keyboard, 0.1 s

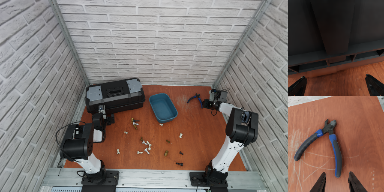R 490 818 601, -2 75 66, 98 15 -14, 37. L -266 820 494, -10 47 88, 99 3 10, 94. Camera 880, 1 77 63, 100 -1 0

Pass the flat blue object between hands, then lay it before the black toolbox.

R> x1
